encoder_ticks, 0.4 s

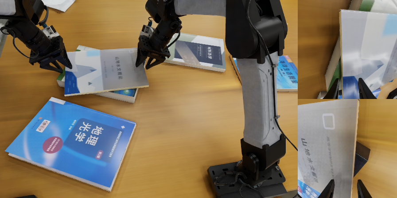R joints 19 128 100 -55 -23 19, 406 -97 56, -2 41 -91, 2 -91 -41, 39. L joints -11 123 93 -55 24 -14, 408 161 63, 1 -41 -91, 3 -91 41, 33. Camera -112 28 567, 58 -18 -80, -18 -98 9
2268,3500,3182,1421,1788,2266,39,1923,3444,3112,1420,2320,1887,33

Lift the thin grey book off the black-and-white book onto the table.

2269,3500,3181,1421,1789,2267,38,1922,3454,3110,1424,2319,1886,32
